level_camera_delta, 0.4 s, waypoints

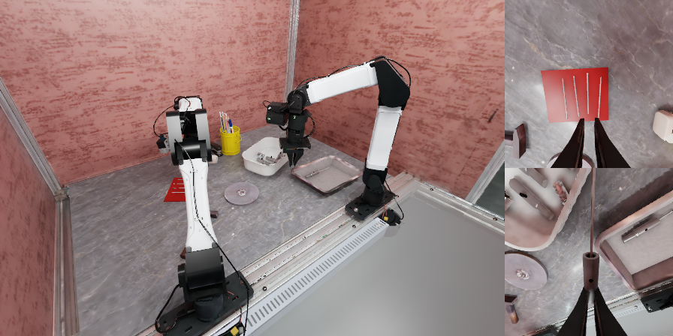R 146 455 725, 0 100 0, 100 0 0, 11. L -243 478 734, -27 96 -1, 2 2 100, 17. Camera 561, 0 55 84, 100 0 0

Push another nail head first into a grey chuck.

R571499529503589500489 L500500500500500500500
